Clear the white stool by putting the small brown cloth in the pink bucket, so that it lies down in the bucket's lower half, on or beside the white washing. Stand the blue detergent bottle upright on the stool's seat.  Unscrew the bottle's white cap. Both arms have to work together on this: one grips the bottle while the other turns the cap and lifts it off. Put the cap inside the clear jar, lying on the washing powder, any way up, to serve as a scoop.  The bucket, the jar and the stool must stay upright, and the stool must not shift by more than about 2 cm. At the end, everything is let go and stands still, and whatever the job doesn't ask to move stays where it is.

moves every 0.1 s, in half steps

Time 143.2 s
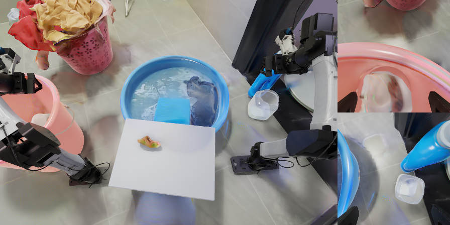C561 R596637368497589546600499509092 L368635351497588547600500507092

R501502506506506497500 L502482496508490503500
R505502511513512495500 L505464492516480504500
R509502515519520490500 L509434487527464509500
R509494513525526488500 L514410479537454512500
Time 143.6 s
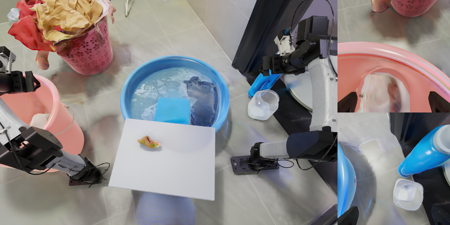C561 R597639372501586552600496504092 L368631351489584553598502518092

R513492513529530487500 L520404478541452510500
R519496514531536487500 L530410483540456506500
R521498514532538485500 L547436496530478501500
R523498512532540485500 L560456508524496498500
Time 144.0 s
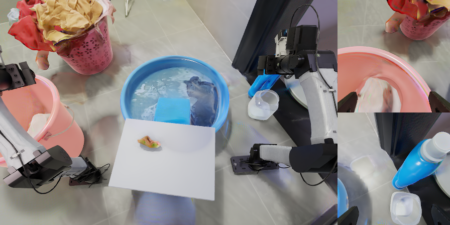C561 R598640376515575565599489489092 L374617349476572565594501534092

R525496512532540485500 L580478522516522498500
R527494513532540485500 L597490532512542499500
R529494513532542485500 L612496531510558499500
R529494513534542485500 L620496530508568499500
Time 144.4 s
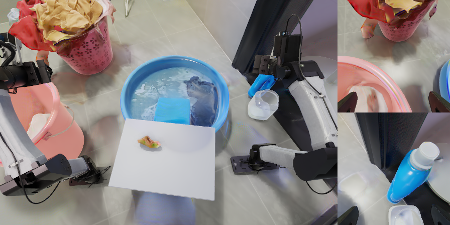C561 R599641381532561572595485471092 L389617354492569571599498514092

R529492511534542483500 L627496520510574501500
R529490509534542483500 L633496513510576501500
R531490509536542483500 L635500501510578501500
R531492509536542483500 L634498491512578501500
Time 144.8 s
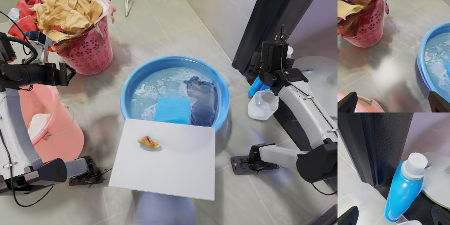C561 R601641386549544576587485453092 L409619357520568570597496476092

R529498509532542483500 L631500479512578499500
R527502509528540483500 L631500471512578499500
R527504509528540483500 L628500460510578497500
R525504508528540483500 L625502452510578497500
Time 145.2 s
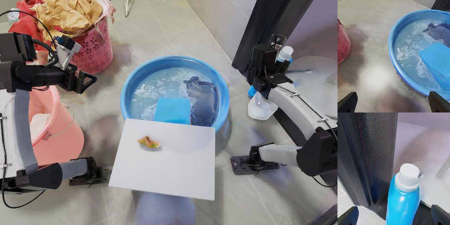C561 R604641390564524573576491436092 L429621354546567558580496440092

R524506506526540482500 L618502443511578495500
R522510506522538480500 L615504437511578495500
R520512502516536479500 L609506430511578495500
R518514500510532481500 L604508426511578493500
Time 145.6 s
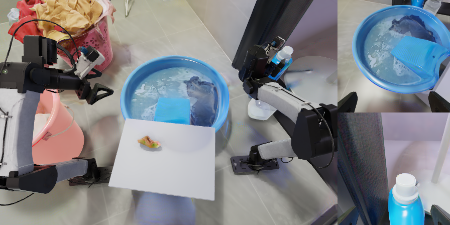C561 R607641394577506563563502422092 L447624344566565536551496414092

R512514497502526484500 L596510419509578493500
R509512495495520487500 L591510414509578491500
R505508494493512491500 L585510410507578491500
R501506494495508493500 L577510407507578491500
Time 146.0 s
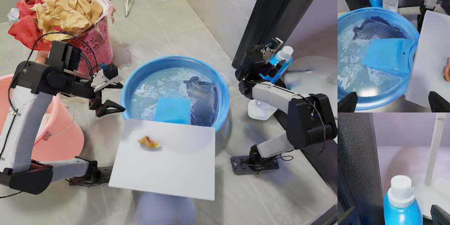C561 R608642394583500556556501417092 L461627331576564507513495401092

R498504496496504496500 L570512402507578489500
R496506496494502497500 L562512400507576489500
R496504498 L551510405505570488500
R496502498 L545508414505564486500
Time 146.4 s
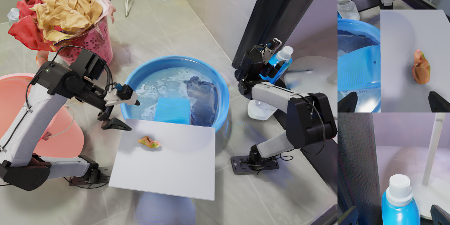C561 R608643394584501555555498416092 L470631316574563478475495403092

L532504435505548486500
L523502450503536488500
L513496469501522490500
L510494481501514492500
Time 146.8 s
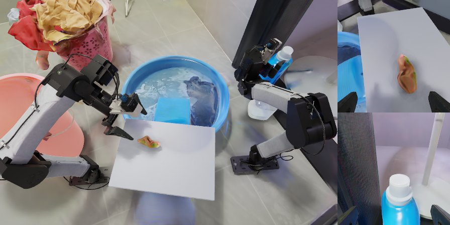C561 R608643393584501555555498416092 L473632309571562467460498408092

L507494489499510494500
L505494488499508494500
L505492490499506494500
L505490490499506494500
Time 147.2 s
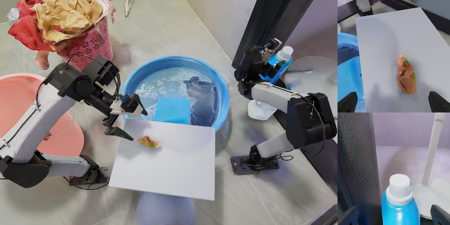C561 R608643393584501555555498416092 L474632309571561466458497409092

L505492490499504494500
L503494494
L502496496
hold
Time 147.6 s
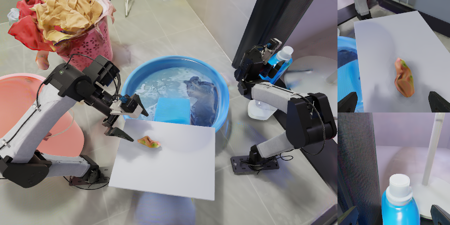C561 R608643393584501555555498416092 L474632308572560464457497410092

hold
hold
hold
R519506508500504500500 L497512490
R539516514500506500500 L492526477
